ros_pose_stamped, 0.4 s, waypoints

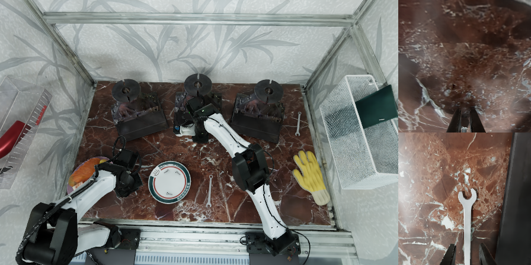R 424 -7 37, 6 17 -98, 100 1 7, 26. L 194 258 13, 0 0 -100, 50 -87 0, 10. Camera 28 -32 927, 43 2 -90, 3 -100 -1
right_pose: {position: {x: 0.4242, y: -0.0074, z: 0.0374}, orientation: {x: -0.698, y: -0.710, z: -0.082, w: 0.036}}
right_gripper: {position: 0.0256}
left_pose: {position: {x: 0.1940, y: 0.2580, z: 0.0131}, orientation: {x: -0.966, y: -0.258, z: 0.000, w: 0.001}}
left_gripper: {position: 0.0098}

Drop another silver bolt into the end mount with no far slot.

right_pose: {position: {x: 0.3768, y: 0.0146, z: 0.0616}, orientation: {x: -0.697, y: -0.712, z: -0.082, w: 0.036}}
right_gripper: {position: 0.0261}
left_pose: {position: {x: 0.2007, y: 0.2641, z: 0.0493}, orientation: {x: -0.969, y: -0.245, z: -0.028, w: -0.032}}
left_gripper: {position: 0.0000}
